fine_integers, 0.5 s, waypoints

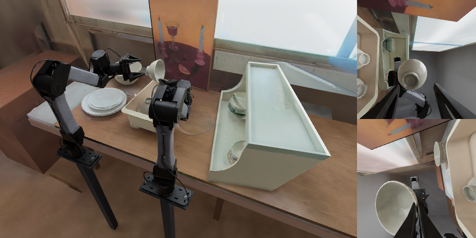R 388 -24 252, 44 89 11, -15 19 -97, 6. L 388 81 307, 43 -90 8, 3 11 99, 70. Camera -409 -481 850, 67 31 -68, 41 -91 -1
38791,-2357,25178,-13803,4875,-1991,571,38766,8130,30689,14460,3858,2967,6967

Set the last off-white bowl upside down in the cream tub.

38772,-2544,26551,-13480,4445,-2526,0,38828,8551,30794,14426,3715,3106,7050
